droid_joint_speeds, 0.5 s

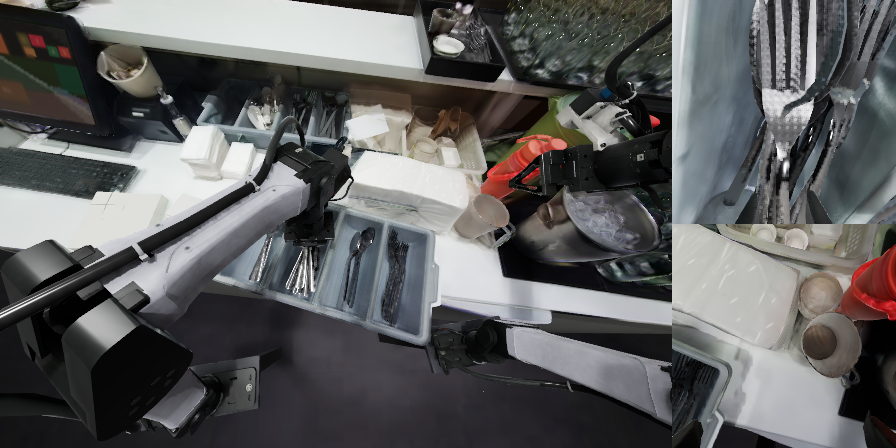R joints -13 77 99 -85 -5 -11, 270 -359 300, 46 -1 -89, -2 -100 1, 92. L joints -41 113 97 -75 1 -38, 276 64 106, -2 0 -100, -6 -100 0, 25. Camera 84 60 569, 45 -12 -88, -14 -99 7

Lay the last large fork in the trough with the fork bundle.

[0.00, 0.00, 0.00, 0.00, 0.00, 0.00, 0.00, 0.00, -0.01, 0.00, 0.00, 0.00, 0.00, 0.77]
